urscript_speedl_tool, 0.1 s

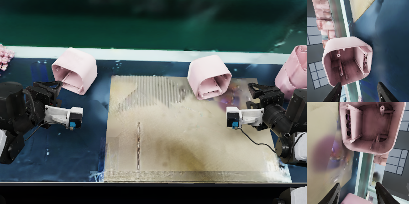R 302 669 454, -26 42 87, -13 -91 40, 58. L -223 676 447, 33 44 84, -17 90 -40, 57. Camera 733, 4 84 53, 100 -5 0

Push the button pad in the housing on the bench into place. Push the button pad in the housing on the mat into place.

speedl(in_tool([-0.021, -0.002, -0.001, 0.02, 0.02, -0.01]), a=5) # right
rq_move(97) # right
speedl(in_tool([0.000, 0.000, 0.000, 0.00, 0.00, 0.00]), a=5) # left
rq_move(97) # left
